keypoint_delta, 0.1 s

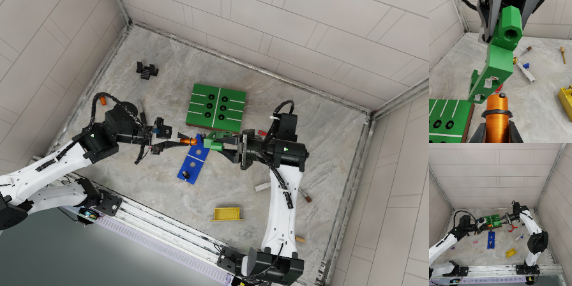R 17 705 184, -89 38 24, 2 -49 87, 26. L -87 728 201, 94 35 -4, -9 13 -99, 19. Camera 1012, 0 97 26, 100 0 0

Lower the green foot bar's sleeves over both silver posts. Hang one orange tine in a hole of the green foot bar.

R500500500501487523499512477 L511507507501496511499501474
